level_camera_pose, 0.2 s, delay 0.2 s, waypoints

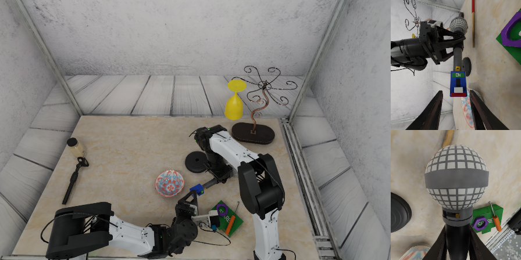R 99 803 446, 23 97 -9, 55 -20 -81, 31. L -11 774 352, 31 20 93, 6 97 -22, 45. Camera 895, 0 75 66, 100 1 0
R525701362523597491555480419031 L497693338531520593506597478045

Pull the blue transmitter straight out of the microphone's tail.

R525701362523597491555480419017 L499695343532520593505597478046
